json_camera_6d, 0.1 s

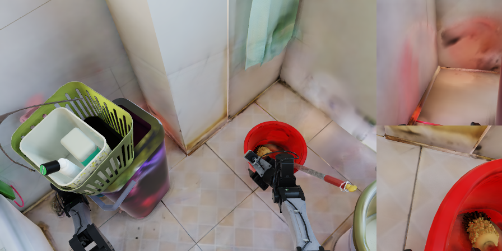R 245 146 1206, -36 -26 90, 67 -74 5, 49. L -358 136 1341, 60 -72 35, 80 50 -34, 52. Camera 1306, -10 -48 -87
{"right": {"position": [0.245, 0.146, 1.206], "rotation": [-0.648, -0.624, -0.437, 0.674, -0.737, 0.053], "gripper": 0.049}, "left": {"position": [-0.358, 0.136, 1.341], "rotation": [-0.070, -0.483, -0.873, 0.796, 0.500, -0.341], "gripper": 0.052}}

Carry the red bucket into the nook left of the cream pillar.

{"right": {"position": [0.244, 0.145, 1.209], "rotation": [-0.644, -0.636, -0.425, 0.685, -0.727, 0.050], "gripper": 0.048}, "left": {"position": [-0.308, 0.132, 1.354], "rotation": [-0.146, -0.550, -0.822, 0.656, 0.569, -0.497], "gripper": 0.051}}
